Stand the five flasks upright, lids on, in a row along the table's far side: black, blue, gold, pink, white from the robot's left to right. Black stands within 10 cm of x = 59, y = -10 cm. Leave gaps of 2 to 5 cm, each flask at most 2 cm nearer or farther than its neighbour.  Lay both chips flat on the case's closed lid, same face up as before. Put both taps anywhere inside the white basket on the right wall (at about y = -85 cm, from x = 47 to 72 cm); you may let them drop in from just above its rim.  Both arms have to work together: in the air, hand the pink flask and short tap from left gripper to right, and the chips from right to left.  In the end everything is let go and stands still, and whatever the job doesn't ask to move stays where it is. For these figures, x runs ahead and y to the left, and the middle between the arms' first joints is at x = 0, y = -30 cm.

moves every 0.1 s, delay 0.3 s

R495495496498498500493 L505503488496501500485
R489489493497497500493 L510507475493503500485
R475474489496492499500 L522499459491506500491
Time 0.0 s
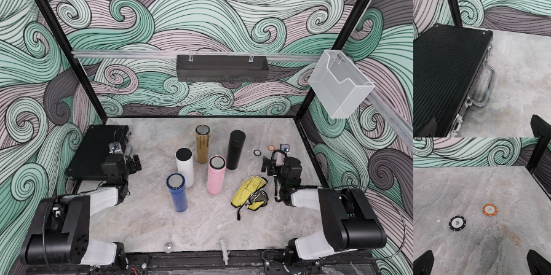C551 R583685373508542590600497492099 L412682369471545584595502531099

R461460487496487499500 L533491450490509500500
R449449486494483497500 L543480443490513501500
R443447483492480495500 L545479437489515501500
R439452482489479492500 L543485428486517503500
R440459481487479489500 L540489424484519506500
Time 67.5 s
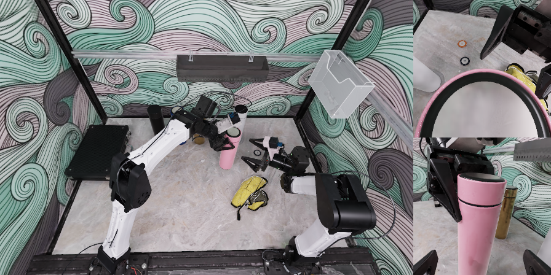C551 R543656365411498545545494589091 L528653371574566512519496402065

R496513500492499501500 L506485504503502494490
R496513500492499501500 L506485504503502494490
R496513500492499501500 L505486503503502495490
R496512500492499501500 L505486504503502495490
R497509500493499501500 L505486504503502495490
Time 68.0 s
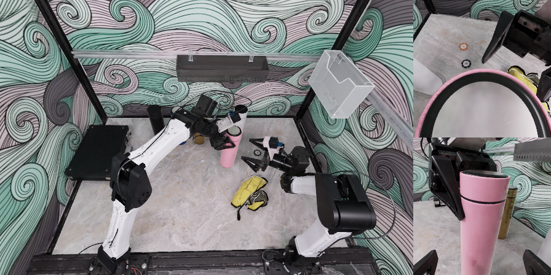C551 R543656365411498545545494589091 L529652372575564513519497402065

R499506500495500500500 L505486503503502495490
R500504500496500500500 L505487503503502495490
R499503500 L505487503502502495490
L504487503502502495490
L504487503502502495490
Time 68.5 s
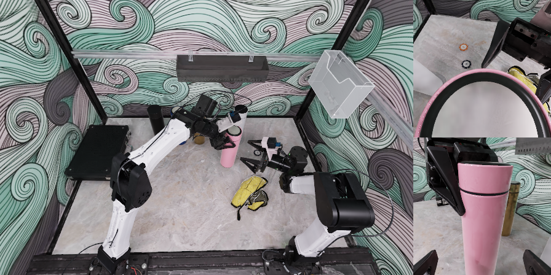C551 R542659365410500544544499590091 L529652372576564513518498402065

L504487503502501495490
L504487503502501495490
L504487503502501495490
L504487503502501495490
L504487503503501495490
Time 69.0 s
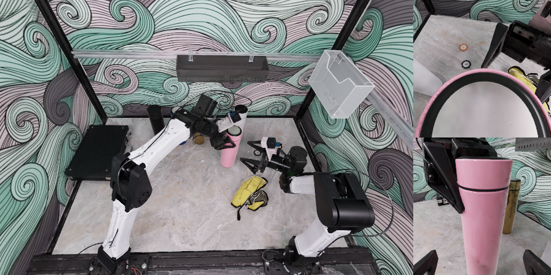C551 R542660365410501544544501590091 L529652372576564512518498402065

R501498501 L504488503502501495490
R501498501 L503489503502501496490
R500498500 L502491502502501497490
R501498500 L502491502502500497490
L502492503502500497490
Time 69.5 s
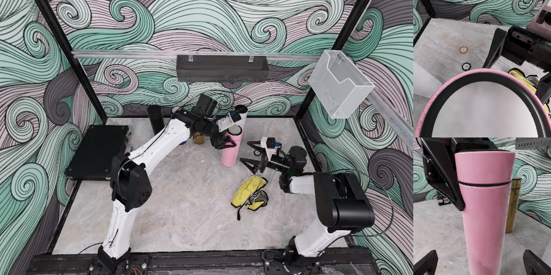C551 R542660365410501544544502590091 L530651372577563512517498402065

L501492502
L501493502
L501493501
L500493501
L500494501
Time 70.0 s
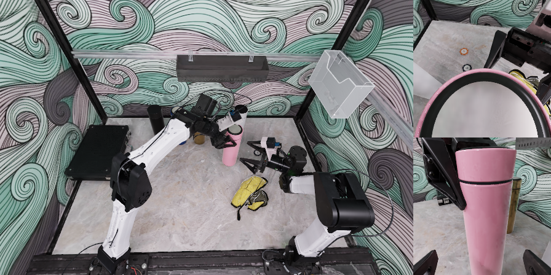C551 R542660365410501544544502590091 L530650372578562513517499402065

L501494501
L501493501
L500494501
L500494501
L500494501
L500494501
R494501507 L500494500
R488503514501501500500 L500495500500500499490
R476504522 L500496500
R466510527 L500495499
R469513524497502501500 L500496499
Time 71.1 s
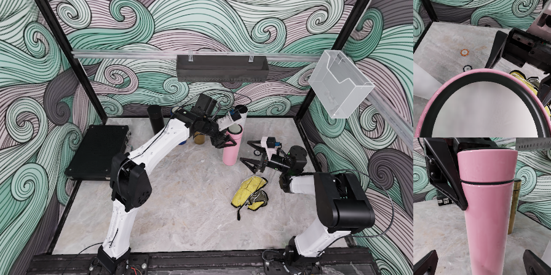C551 R541659366410501544544500590091 L530650373578561513517499401065

R476513520496503501500 L500496499
R488512514495504501500 L500496499
R494510510495503500500 L500495499
R497509507495503500460 L500496499
R497510506495502500460 L500497499
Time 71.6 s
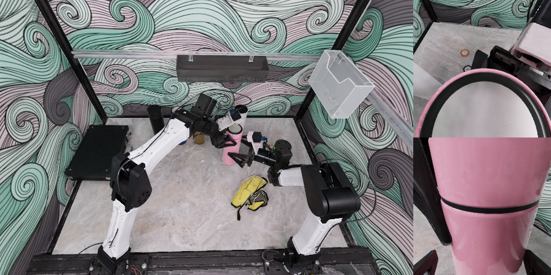C551 R530660372409500542542499591091 L530650373578561513517499401065

R497510504496501501460 L500497499
R496509502496500501460 L500497500
R496510502496500501460 L500497499
R497510502496500500460 L500498499
R497505503498500501490 L500500499499500500528
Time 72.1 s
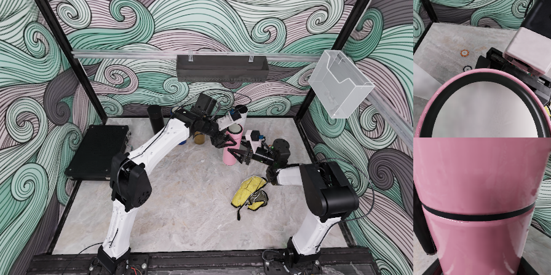C551 R529659374410500544544499590064 L530649373578561513517499401065

R496499503500500501490 L500502499499500501528
R496498504 L489498493497500502524
R497496503502500501490 L475497487494500505500
R497496504 L453477483495499505500
R498496504 L436456480497499504500
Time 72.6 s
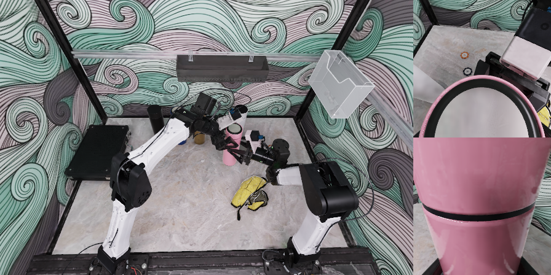C551 R529660374410501544544500590064 L531648373579559513516499401091

R496494511504505502490 L440457479498499503500
R494492518506510502490 L452469479497501504500
R490493537506522503490 L475492481496502505500
R488493553507533505490 L489510485494502506500
R487497567505544505490 L497523492494502506500
